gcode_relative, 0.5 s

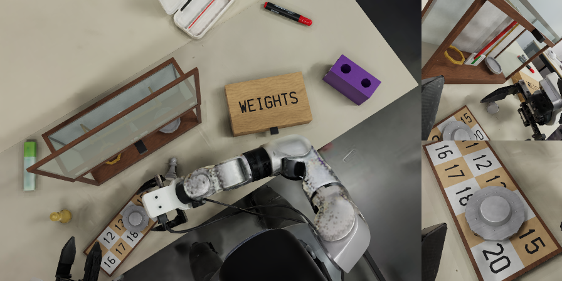R 230 136 58, 15 81 -57, 99 -17 1, 78. L 231 260 171, 74 -67 -9, -46 -60 66, 79. Camera 151 26 952, 15 -10 -98, -54 -84 0

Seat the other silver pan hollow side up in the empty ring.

T1 G91 G1 X-4.1 Y6.1 Z-0.4 A-0.6 B0.4 C3.5 S78.8
T2 G91 G1 X0.0 Y0.0 Z0.0 A0.0 B0.0 C0.0 S78.9
